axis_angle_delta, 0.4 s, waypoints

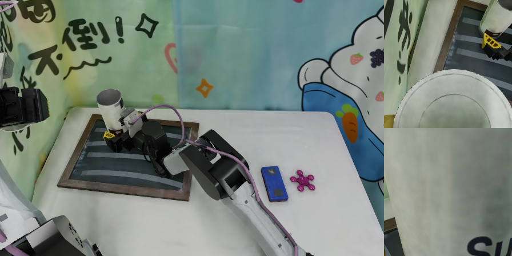R 447 284 63, 56 83 -3, 83 -56 0, 94. L 215 366 353, 57 14 -81, 27 -96 2, 78. Camera -118 -2 726, 65 5 -76, 7 -100 -1

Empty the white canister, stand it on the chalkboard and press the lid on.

right position: 1.1 1.4 0.1; rotation: -0.52 0.31 -0.80 1.0; gripper: 9.4
left position: 0.0 0.0 0.0; rotation: 0.02 0.67 -0.74 0.1; gripper: 6.7
